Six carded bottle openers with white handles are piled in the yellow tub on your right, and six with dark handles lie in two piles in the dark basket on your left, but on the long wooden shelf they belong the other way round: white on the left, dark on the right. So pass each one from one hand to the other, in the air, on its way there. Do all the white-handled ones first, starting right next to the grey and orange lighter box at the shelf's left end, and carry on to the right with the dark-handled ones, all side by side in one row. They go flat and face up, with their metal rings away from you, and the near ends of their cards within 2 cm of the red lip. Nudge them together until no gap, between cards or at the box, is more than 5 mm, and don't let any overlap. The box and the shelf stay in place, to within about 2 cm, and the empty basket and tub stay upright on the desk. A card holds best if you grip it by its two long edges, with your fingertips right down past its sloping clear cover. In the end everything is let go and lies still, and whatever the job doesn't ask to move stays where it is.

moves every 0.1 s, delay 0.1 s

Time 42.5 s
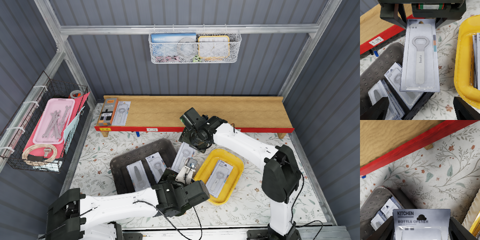C551 R511692370481591536588532465067 L499687331503562579589534470088

L502508516
L505509517499502499500
L507510517499503499500
L508511514499504499500
L508510511499504499500
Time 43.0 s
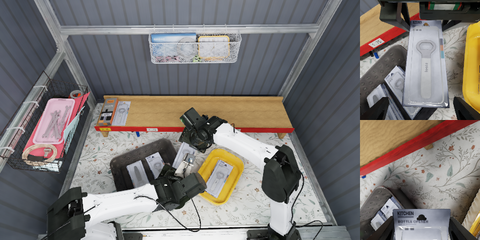C551 R511692370481591536588532465067 L497690337502561579589534471088

L509508509499503499500
L509507507
L508508507
L506507507
L505507507
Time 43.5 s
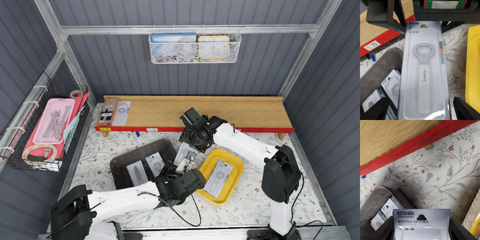C551 R511692370481591536588532465067 L499692340504561579589534469088

L505507505
L505506502
L505505501
L504504500
L503504500
